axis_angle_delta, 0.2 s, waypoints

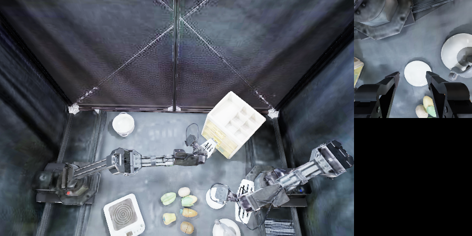R -82 -284 193, 11 -10 -99, -96 26 -13, 42. L 190 -212 48, 50 -51 -70, -48 50 -72, 0. Camera -171 4 1134, 44 -2 -90, 2 -100 3

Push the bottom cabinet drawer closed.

right position: 0.0 0.0 0.0; rotation: 0.23 0.02 -0.97 0.1; gripper: 4.2
left position: 1.0 -0.2 1.2; rotation: -0.86 -0.29 0.42 1.2
